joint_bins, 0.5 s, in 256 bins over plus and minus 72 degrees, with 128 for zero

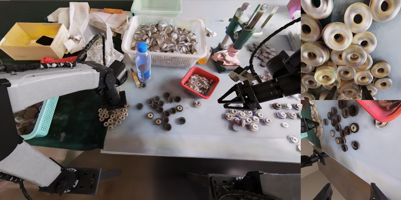R joints -11 94 71 -79 -44 -15, 264 -242 151, -1 71 -71, 0 -71 -71, 52. L joints -26 106 68 -52 0 -40, 289 171 20, -1 0 -100, 25 -97 0, 32. Camera 55 2 550, 47 4 -88, 4 -100 -2

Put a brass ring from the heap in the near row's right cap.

128 128 128 128 128 128 141 128 128 128 128 128 128 42
